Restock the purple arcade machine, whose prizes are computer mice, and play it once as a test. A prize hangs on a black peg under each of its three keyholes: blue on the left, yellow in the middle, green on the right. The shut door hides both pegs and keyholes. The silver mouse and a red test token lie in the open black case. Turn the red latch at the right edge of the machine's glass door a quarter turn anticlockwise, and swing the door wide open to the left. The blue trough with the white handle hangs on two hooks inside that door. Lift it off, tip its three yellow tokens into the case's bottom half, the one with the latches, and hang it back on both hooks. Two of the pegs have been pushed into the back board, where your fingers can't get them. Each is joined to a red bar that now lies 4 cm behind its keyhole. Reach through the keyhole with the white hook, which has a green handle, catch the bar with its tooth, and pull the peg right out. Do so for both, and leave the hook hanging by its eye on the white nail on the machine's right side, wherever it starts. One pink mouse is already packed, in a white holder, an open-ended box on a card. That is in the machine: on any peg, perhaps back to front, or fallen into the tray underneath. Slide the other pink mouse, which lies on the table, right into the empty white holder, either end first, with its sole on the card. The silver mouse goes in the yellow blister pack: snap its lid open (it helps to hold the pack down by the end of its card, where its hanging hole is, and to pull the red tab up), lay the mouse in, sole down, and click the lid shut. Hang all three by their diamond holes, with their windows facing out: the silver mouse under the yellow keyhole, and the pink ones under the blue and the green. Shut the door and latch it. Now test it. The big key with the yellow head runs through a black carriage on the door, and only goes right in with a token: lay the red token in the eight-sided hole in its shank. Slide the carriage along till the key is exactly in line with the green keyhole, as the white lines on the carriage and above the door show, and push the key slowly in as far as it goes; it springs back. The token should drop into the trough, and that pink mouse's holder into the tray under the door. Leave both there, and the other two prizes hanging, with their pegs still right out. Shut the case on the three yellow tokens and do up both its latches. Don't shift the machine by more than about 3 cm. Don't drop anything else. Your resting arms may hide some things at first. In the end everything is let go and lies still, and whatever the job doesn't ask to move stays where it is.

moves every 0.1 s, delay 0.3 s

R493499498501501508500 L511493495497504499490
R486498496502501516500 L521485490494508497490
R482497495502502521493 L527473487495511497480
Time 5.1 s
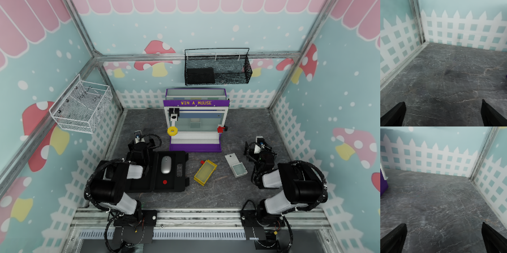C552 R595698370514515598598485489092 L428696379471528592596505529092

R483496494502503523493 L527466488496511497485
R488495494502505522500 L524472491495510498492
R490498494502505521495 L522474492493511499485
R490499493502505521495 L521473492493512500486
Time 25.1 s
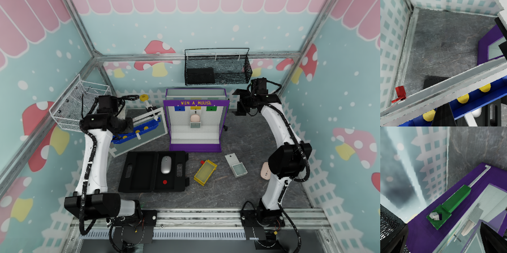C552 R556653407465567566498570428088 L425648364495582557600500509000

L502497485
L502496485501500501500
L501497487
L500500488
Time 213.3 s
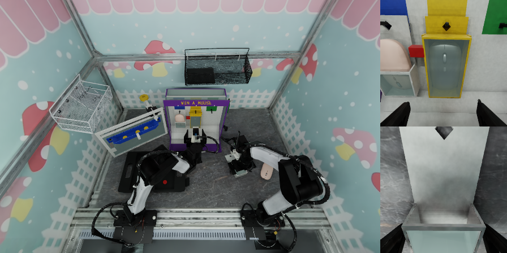C552 R572718335499600503596500529091 L507688388500502600600502500082

L500503500
hold
hold
hold
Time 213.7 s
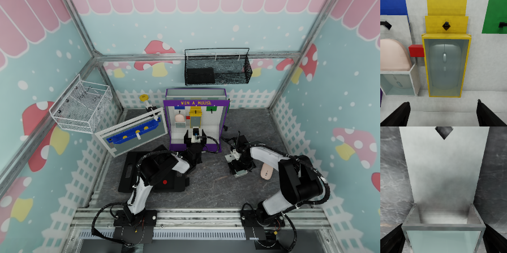C552 R572718335499600503596500529091 L507689387500503600600503500082

hold
R500500499500500500460
R500500499500500500460
R500500500500500500477
R500500500500500500486
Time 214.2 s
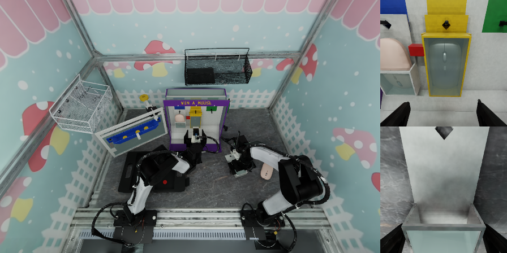C552 R572718335499600503596500529073 L507689387500503600600503500082

R500500500500500500486
R500500499500500500486
hold
hold
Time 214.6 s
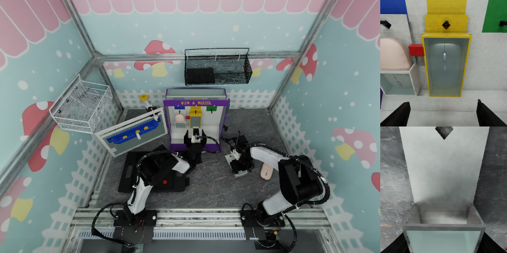C552 R572718335499600503596500529066 L507689387500503600600503500082

R502487500500505500490 L490497495495498501493
R503475500500510500490 L479493491490496502493
R506475502501516501490 L470481487489495501486
R507478508503519501490 L467471486491494499490
R506485511505518501490 L469476487492494499494
R505493512504517501490 L468483486489496501488
R505499512504516501490 L467487484486498502488
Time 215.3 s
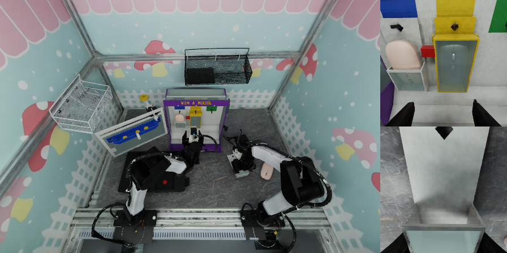C552 R573715333500600500598500520066 L502684384499510600600504501069

R505501512504513501490 L472490484487499503494
R502504510503507501490 L474486484487500502486
R501508505 L475488483485501502486
R500511502500499500490 L474485483484502502493
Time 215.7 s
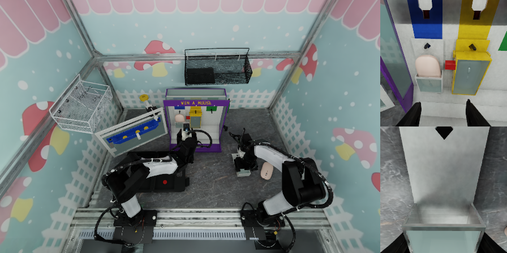C552 R575714334500600501600500503066 L493674379496517598600502504055

R500508503 L472477483484502500486
R499503506 L472474482483502499486
R499501506 L472478481482502499492
R499500505 L472480481482502499486
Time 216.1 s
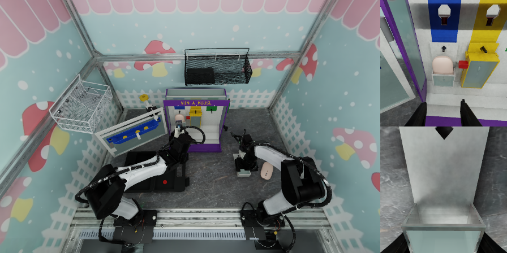C552 R576717333501600500600499500066 L484665373496529596600503503035

R499500505 L471481482482502498486
R499500504 L472480484483502497493
R499500504501499500524 L471476487485501495492
R500500503501500500524 L472474489486501494492
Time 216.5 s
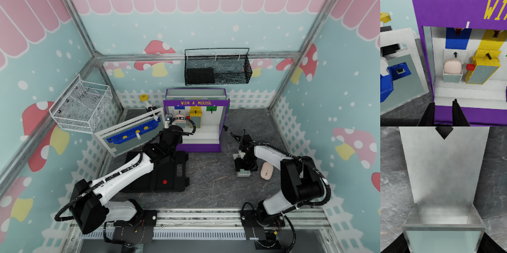C552 R576717334501600500600499500066 L475654368498542591600500502015

R500499503501500500517 L473476491487501494500
R500499503 L472477495487501496496
R500499502 L470480500486502497500
R500499502 L474484503487502499500
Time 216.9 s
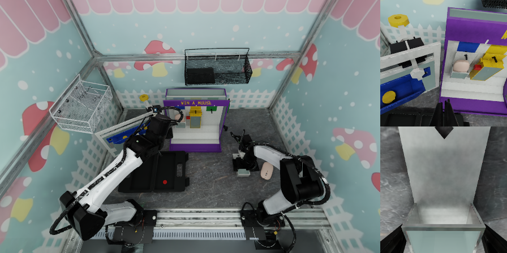C552 R576718334500600501600500500088 L465644367499552586600495504003

R501485499500500500500 L473492507487503501500
R502472496499500500500 L472497509486504503500
R503462494498500500500 L469497512487504503500
R511461497500503500500 L468499514487505503500
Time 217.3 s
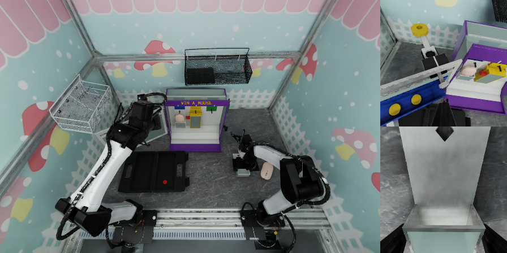C552 R576718334500600501600500500088 L455635369499559581599491508000

R520466498500506500500 L468503514487506504500
R526473498499508500500 L469506514487506504500
R529480500499510500500 L468510515487506504500
R530485502500511500500 L467512514487506503500
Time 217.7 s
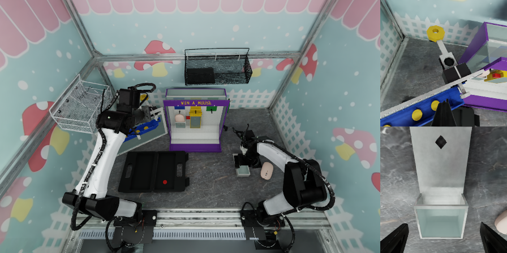C552 R578708336500600502600500497088 L442633374496568574599494510000

R529488503500511500500 L468512513488505503500
R532490504501513500500 L467508516491503503500
R535492506501514500500 L467504518494501502500
R530495505500512500500 L474501515497500502500
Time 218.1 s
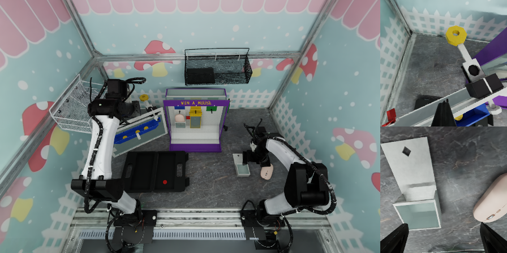C552 R588704337500600501598500483088 L429636380494576565599499511000

R528498506500511500500 L485502509
R526500507501510500500 L496502503
R525500508501510500500
R522499509502509500500 L499499503
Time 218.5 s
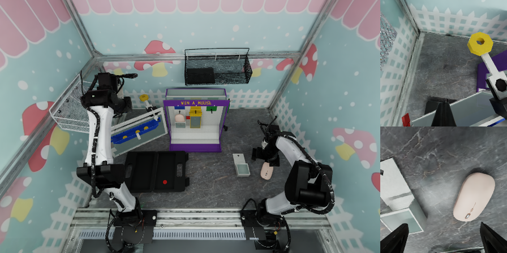C552 R598702338501600503595500468088 L421637385491578562599502512000

R517500508502507500500 L499500503
R514501505501506500500 L499500503
R511502503500506500500 L499501503
R509502503500506500500 L498501502
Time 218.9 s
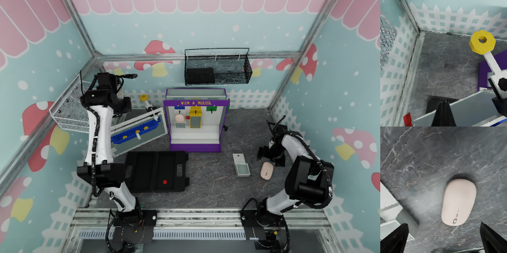C552 R605703339501600502591500459088 L421636385491578561599502512000

R509501503501506500500
R509501502501506500500
R509501502500506500500
R507502502500506500500
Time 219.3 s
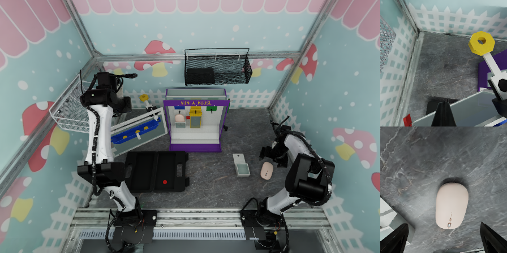C552 R609705339501600501589500454088 L420637386492579561599502510000

R505501503500504500500
R503499503501504500500
R501498503
R501498503
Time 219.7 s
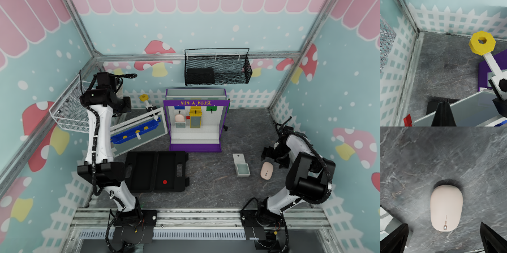C552 R611706339501600501587500451088 L420637386492579561599502510000

R501497503
R501498503
R501498503
R500499502
hold
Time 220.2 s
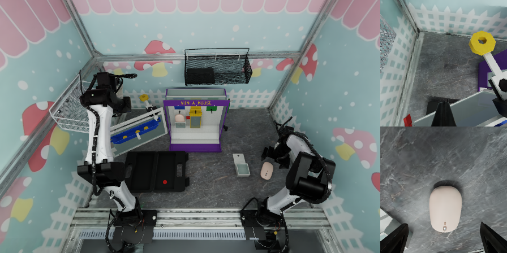C552 R611705339501600501586500450088 L420637386492579561599502510000

hold
hold
R502511501501498499500
R503520501502497498500
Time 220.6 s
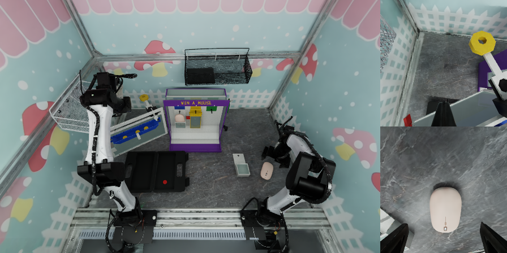C552 R611705339501600501585500448088 L420637386492579561599502510000

R503524500502497498500
R501526495
R502523495
R501520495
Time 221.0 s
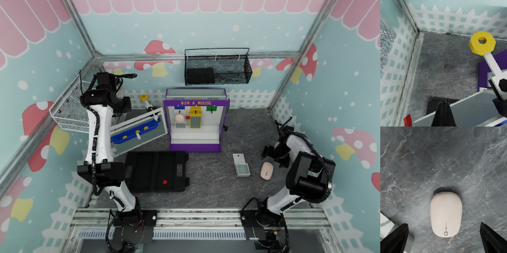C552 R612708340502600504585500448088 L420637386492579561599502510000

R501515495
R500513495
R499513494
R498515492498498500500
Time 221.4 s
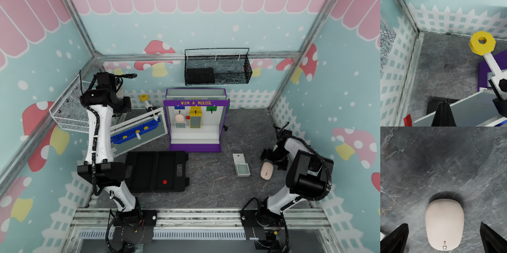C552 R612714340503600505585500448088 L420637386492579561599502510000

R498514491497498500500
R499513494
R499512496499499500500
R499511495
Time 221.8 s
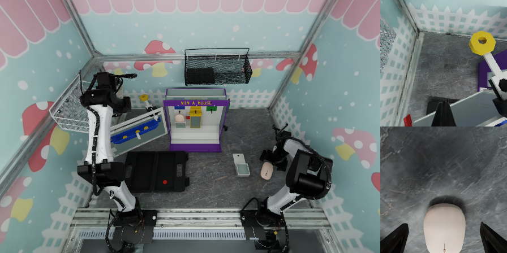C552 R612716340503600505585500448088 L420637386492579561599502510000

R498509494
R498507493
R498506493
R498506492497499501500
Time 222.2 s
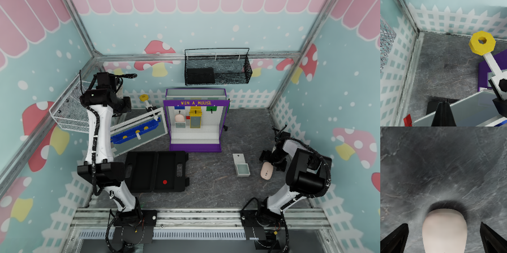C552 R612717341503600506585500448088 L420637386492579561599502510000

R497506492497499501500
R498506493
R498504495
R499501498
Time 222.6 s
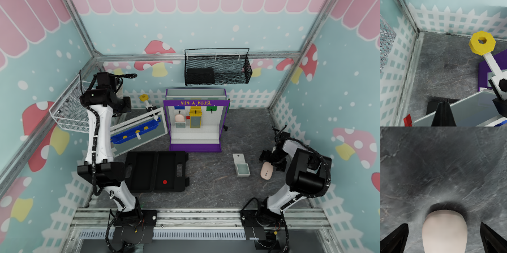C552 R612718340503600505585500448088 L420637386492579561599502510000

hold
hold
R500500500500499500460
R500500499500500500460
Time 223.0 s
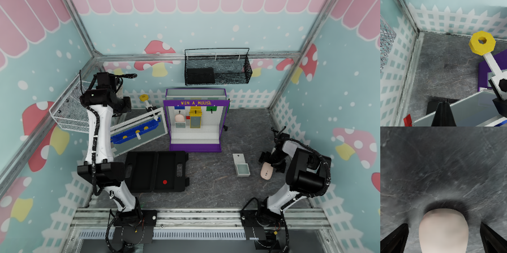C552 R612719339502600504585500448088 L420637386492579561599502510000

R500500499500500500473
R500500500500500500487
R500500500500500500487
R500500500500500500487
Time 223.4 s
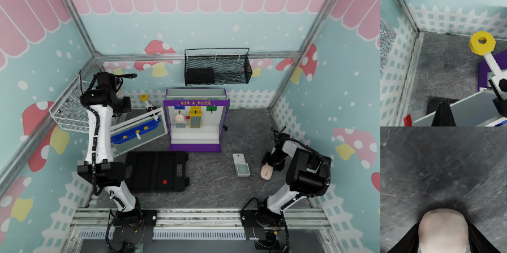C552 R612719339502600504586500448056 L420637386492579561599502510000

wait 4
R499486497499500500490
R498473494498500501490
R498459494
R500446500
R493452515503497498490
R483464523502493498490
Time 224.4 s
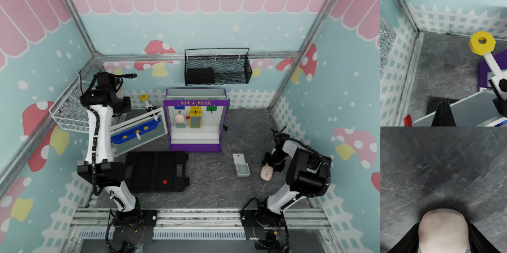C552 R611717337501600500586499449056 L420637386492579561599502510000

R478478525501492499490
R472486528500491500490
R472491530499492501490
R470491533499492502490
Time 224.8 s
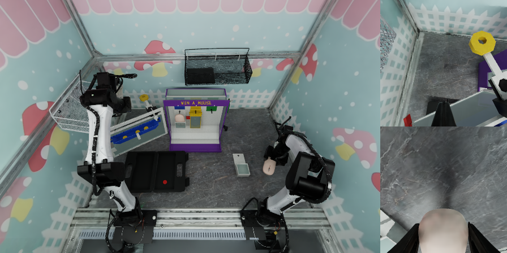C552 R609704343502600504589500454056 L420637386492579561599502510000

R468491535501490502490
R467491535502489503490
R466492534502488504490
R464495534502487504490
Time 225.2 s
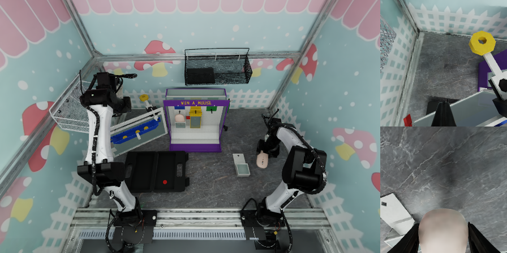C552 R601703353501600502594499465056 L420637386492579561599502510000

R462499532502485503490
R462501528502485502490
R461505526502486501490
R464507525503487499490
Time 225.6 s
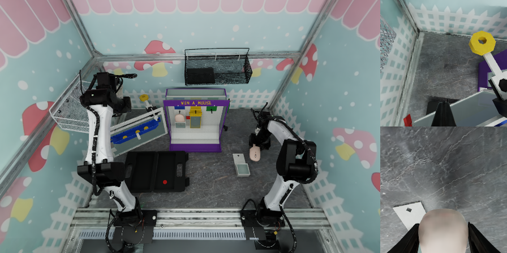C552 R592704363499600503597502478056 L420637386492579561599502510000

R467508523504489499490
R473506521504491498490
R482506516504494499490
R489507512503496499490
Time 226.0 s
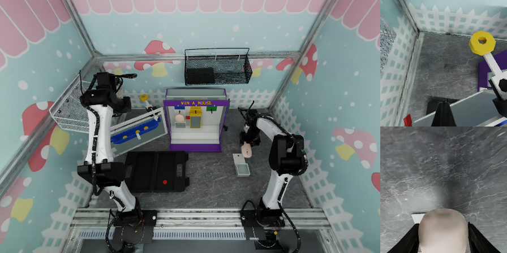C552 R582708369499600502600502492056 L420637386492579561599502510000

R493507508502497499490
R494509505501497499490
R493510503500497499490
R493510501499497499490
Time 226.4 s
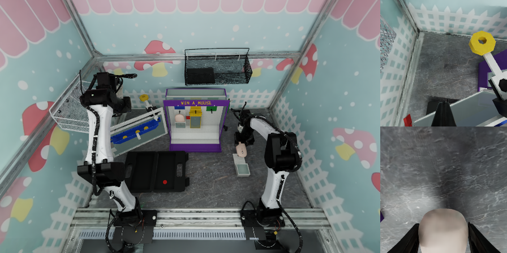C552 R578711372499600503600501496056 L420637386492579561599502510000

R493510500499497498490
R493510500499498498490
R494509500
R495506500
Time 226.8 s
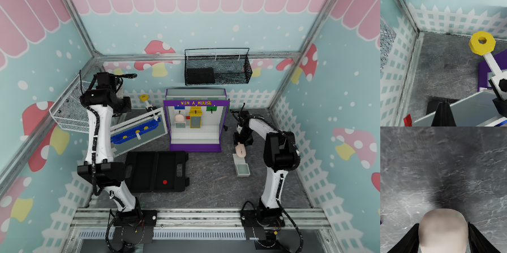C552 R578713372499600502600501498056 L420637386492579561599502510000

R496503501
R496502501
R496501502
R496501502
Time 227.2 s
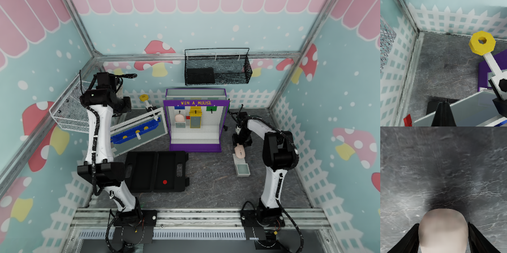C552 R577715372500600501600500498056 L420637386492579561599502510000

R496501501
R498501501
hold
hold
hold
